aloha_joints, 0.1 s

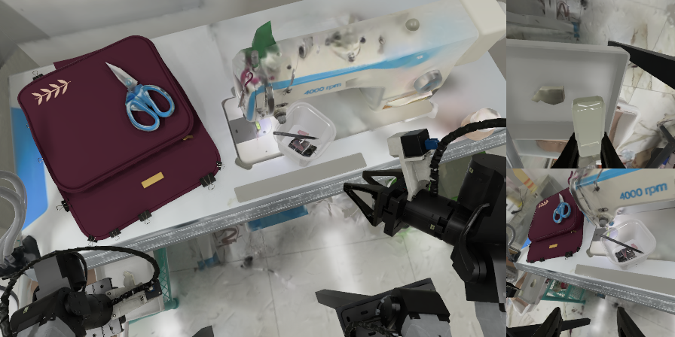R joints -21 44 43 -45 -45 -6, 238 -213 212, 70 49 -51, 28 -85 -44, 51. L joints 11 77 33 -47 0 96, 170 283 1, -3 0 -100, -100 -8 3, 22. Camera 143 -10 751, 30 -7 -95, -29 -96 -1
[0.189, 1.347, 0.577, -0.823, -0.006, 1.674, 0.23, -0.359, 0.771, 0.750, -0.794, -0.788, -0.111, 0.55]

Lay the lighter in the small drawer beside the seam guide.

[0.170, 1.409, 0.512, -0.686, -0.005, 1.663, 0.09, -0.359, 0.771, 0.750, -0.794, -0.788, -0.111, 0.56]
